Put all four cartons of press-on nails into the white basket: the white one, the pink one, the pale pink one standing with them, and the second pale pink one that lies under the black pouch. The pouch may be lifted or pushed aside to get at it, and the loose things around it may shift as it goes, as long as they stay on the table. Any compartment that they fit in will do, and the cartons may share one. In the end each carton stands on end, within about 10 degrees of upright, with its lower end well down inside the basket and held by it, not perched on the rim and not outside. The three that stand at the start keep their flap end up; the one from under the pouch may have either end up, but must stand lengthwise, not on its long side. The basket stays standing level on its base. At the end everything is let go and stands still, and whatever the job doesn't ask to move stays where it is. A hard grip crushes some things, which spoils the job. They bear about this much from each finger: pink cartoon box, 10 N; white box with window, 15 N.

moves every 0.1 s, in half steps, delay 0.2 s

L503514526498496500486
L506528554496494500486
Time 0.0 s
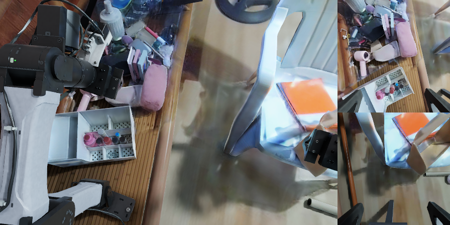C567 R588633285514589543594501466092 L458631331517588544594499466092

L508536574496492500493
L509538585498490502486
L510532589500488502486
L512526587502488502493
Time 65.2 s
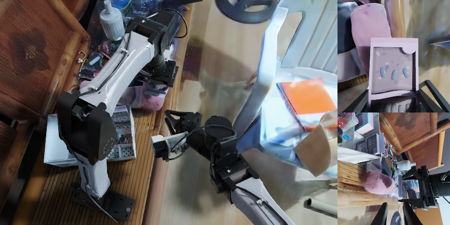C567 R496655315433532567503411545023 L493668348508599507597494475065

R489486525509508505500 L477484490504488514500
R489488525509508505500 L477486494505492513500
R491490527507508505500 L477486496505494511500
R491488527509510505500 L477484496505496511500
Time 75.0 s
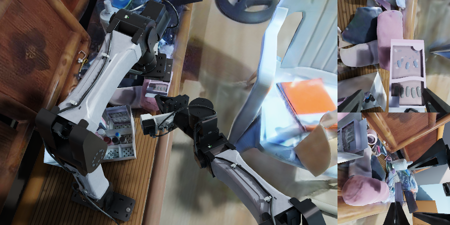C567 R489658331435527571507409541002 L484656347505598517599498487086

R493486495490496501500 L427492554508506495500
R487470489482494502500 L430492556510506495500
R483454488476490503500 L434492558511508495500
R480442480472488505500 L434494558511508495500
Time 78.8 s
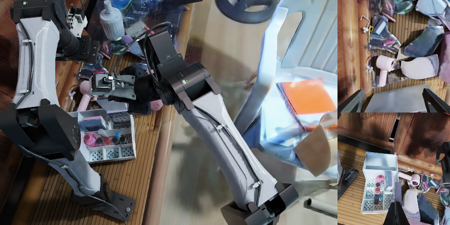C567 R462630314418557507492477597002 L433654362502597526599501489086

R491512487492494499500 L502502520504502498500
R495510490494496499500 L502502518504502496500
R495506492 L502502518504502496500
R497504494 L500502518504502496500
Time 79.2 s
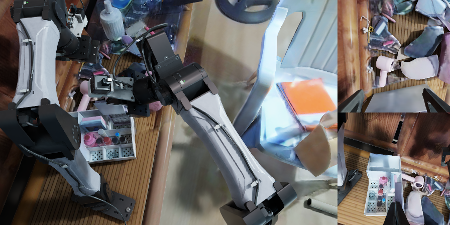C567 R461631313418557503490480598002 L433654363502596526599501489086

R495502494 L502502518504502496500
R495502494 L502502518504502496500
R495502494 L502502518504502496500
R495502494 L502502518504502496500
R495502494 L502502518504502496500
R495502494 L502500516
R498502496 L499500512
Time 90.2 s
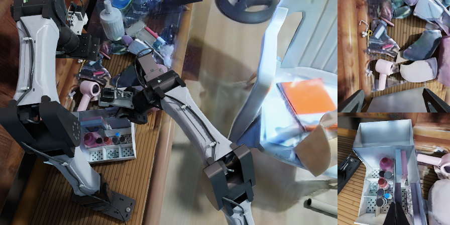C567 R458669318425565487488505599002 L433654365504596528599499488086

R500474504515500508500
R500480504513500507500
R501484506513500507500
R503490506511500505500
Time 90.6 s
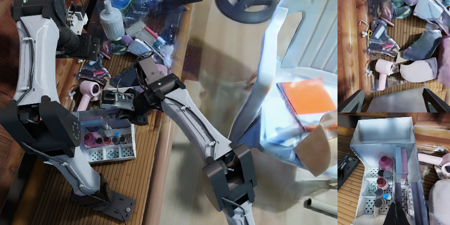C567 R458671318424564488488504599002 L433654365504596528599499488086

R502496504508500503500
R500500500500500500500
hold
hold
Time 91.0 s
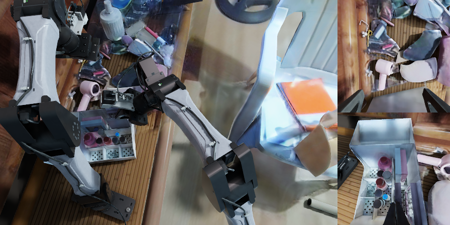C567 R458671319424564489487503599002 L433654365504596528599499488086

hold
R500500500500500500509
R500500500500500500509
R500500500500500500507
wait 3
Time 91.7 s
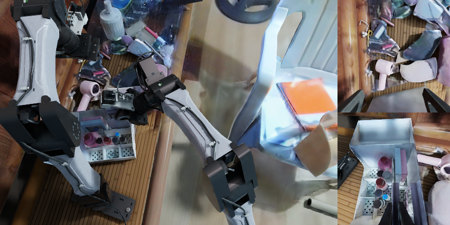C567 R458671319424564489487503599010 L433654365504596528599499488086

R500484500504500502500
R502466498506500503500
R504442498511500507500
R506416495517500510500
R513380495524500514500
R521344494530500519500
R521360494528500517518
R522384498524502514518
R522418500517504510510
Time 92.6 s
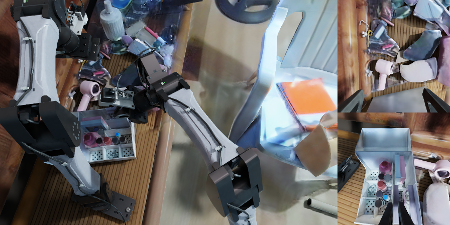C567 R459659319421561494488495599018 L433654365504596528599499488086

R525436503513506509517
R529436507513506509517
R533430508515508508525
R533430508515508508517
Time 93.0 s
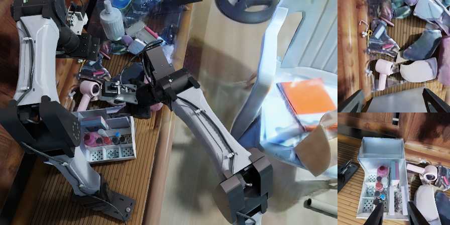C567 R461654320420559497490491599039 L433654365504596528599499488086

R524438501513506509509
R516448498511504507500
R509456493509502505500
R507462493509502505500
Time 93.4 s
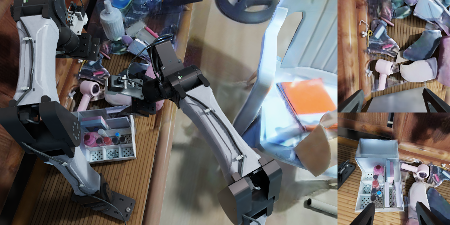C567 R465650322419558502493487599060 L433654365504596528599499488086

R507462493509502505500
R507462493509502505500
R507462493509502505500
R507462493509502505500
R506464495509502505500
R504472500506502503500
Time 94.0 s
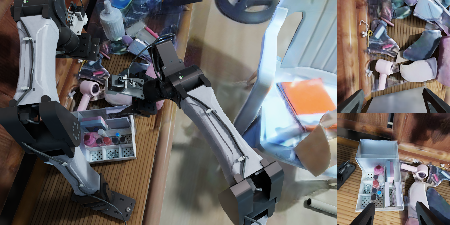C567 R465649321419558502493487599060 L433654365504596528599499488086

R502488504
R501502508
R501504508
R499502508
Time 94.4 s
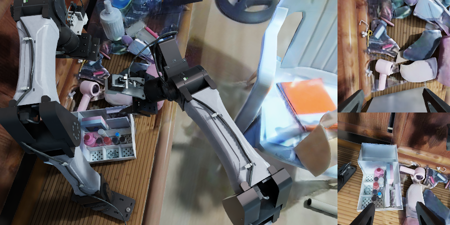C567 R466644320418556504494484599060 L433654365504596528599499488086

R499502508
R499502506
R499502508
R499502508
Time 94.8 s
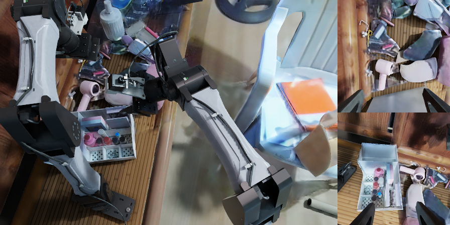C567 R466644320418556504494484599060 L433654365504596528599499488086

R499504506
R499502508
R499504508
R499504508
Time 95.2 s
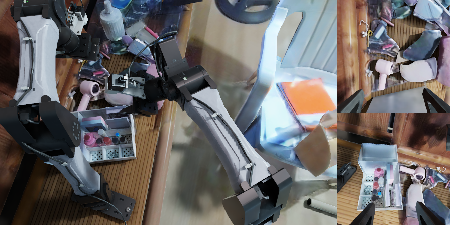C567 R466644320418556504494484599060 L433654365504596528599499488086

R499502506
R499502506
R499504508
R499502506
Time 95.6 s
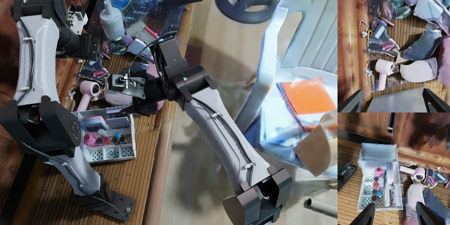C567 R466644320418556504494484599060 L433654365504596528599499488086

R499502506
R499502508
R499504508
R499502506
R499504506
R499502508
R499502506
R499504506
R499504506
done
